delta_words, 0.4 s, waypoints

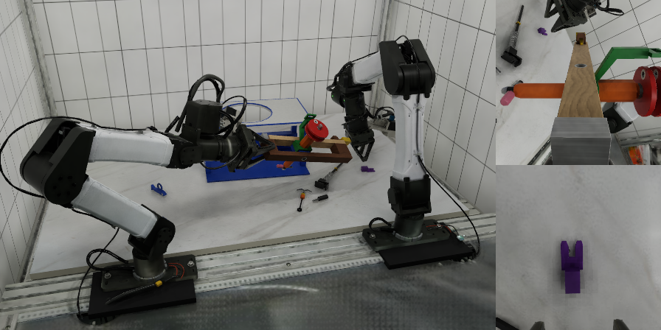R 340 628 1185, 23 97 -2, 5 -4 -100, 41. L 45 478 928, 85 26 45, 43 -84 -33, 24. Camera 685, 0 49 87, 100 0 0

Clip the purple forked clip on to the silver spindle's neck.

R right 1 up 6 away 3 tipaway 3 tipright 1 open 1 L near 1 tipaway 0 close 24
